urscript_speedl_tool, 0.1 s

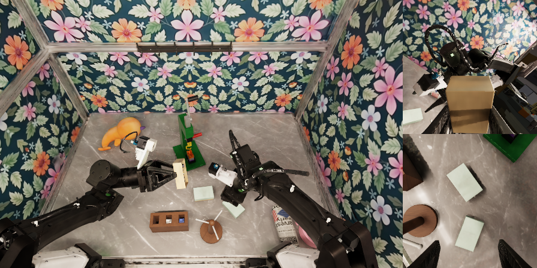R 90 747 357, -34 91 24, 48 -5 88, 68. L -83 566 325, 99 -16 2, -9 -66 -75, 46. Camera 885, -1 77 64, 100 1 0

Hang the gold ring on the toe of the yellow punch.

speedl(in_tool([0.166, -0.027, -0.095, 0.04, 0.90, -0.81]), a=5) # right
rq_move(66) # right
speedl(in_tool([0.000, 0.000, 0.000, 0.00, 0.00, 0.00]), a=5) # left
rq_move(137) # left
